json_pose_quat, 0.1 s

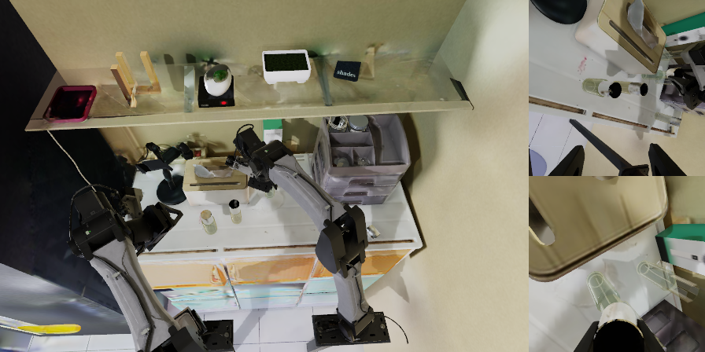R 415 5 132, 42 -6 -90, 83 -37 41, 31. L 235 249 220, 54 -42 -73, 32 -70 64, 57. Camera -86 33 903, 55 -3 -84, -5 -100 0
{"right": {"position": [0.415, 0.005, 0.132], "rotation": [0.144, 0.812, 0.541, 0.165], "gripper": 0.031}, "left": {"position": [0.235, 0.249, 0.220], "rotation": [0.297, 0.894, 0.253, 0.220], "gripper": 0.057}}

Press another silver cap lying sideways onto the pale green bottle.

{"right": {"position": [0.419, -0.002, 0.133], "rotation": [0.134, 0.847, 0.485, 0.173], "gripper": 0.000}, "left": {"gripper": 0.058}}
